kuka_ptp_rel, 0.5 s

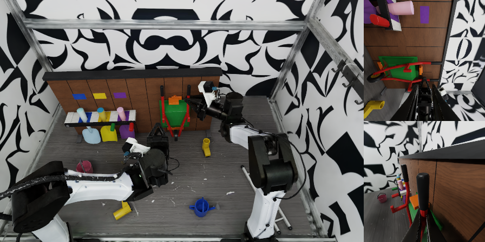R joints 9 110 68 44 -54 1, 479 -95 257, 46 89 1, 89 -46 -1, 11. L joints -62 98 53 48 -65 -89, 335 11 256, 100 7 1, -1 2 100, 29. Camera -127 -58 870, 63 -2 -78, 0 -100 2

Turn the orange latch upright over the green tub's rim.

R: GRIP(0.0)
L: PTP_REL {A1 3.02, A2 11.16, A3 13.25, A4 -2.35, A5 3.21, A6 0.04}
L: GRIP(28.7)
